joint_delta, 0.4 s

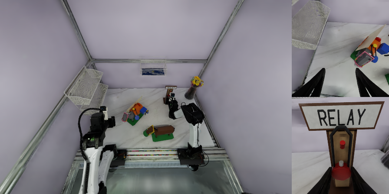R joints 17 122 50 69 17 2, 520 -204 116, 100 -2 -7, -2 -100 -1, 41. L joints 5 33 51 -57 -1 -1, 202 325 249, 77 8 -64, 10 -99 0, 71. Camera -125 63 892, 63 -2 -77, -1 -100 1

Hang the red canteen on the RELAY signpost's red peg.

R495532512502490499459 L500500500500500500501
